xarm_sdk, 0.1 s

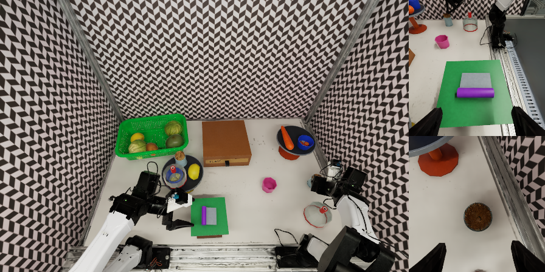R 260 -443 102, 62 -17 -77, -27 -96 0, 77. L 118 118 192, -1 -87 -49, -100 1 1, 80. Camera -111 55 892, 63 1 -77, 0 -100 -2
right.set_servo_cartesian([259.8, -443.5, 101.8, 179.9, -39.9, -15.6])
right.set_gripper_position(702)
left.set_servo_cartesian([118.2, 117.9, 191.8, 179.4, -60.6, -89.8])
left.set_gripper_position(732)

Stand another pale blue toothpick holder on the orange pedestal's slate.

right.set_servo_cartesian([261.3, -443.9, 100.6, 179.9, -40.1, -15.2])
right.set_gripper_position(691)
left.set_servo_cartesian([118.1, 117.9, 192.0, 179.6, -60.5, -89.9])
left.set_gripper_position(735)
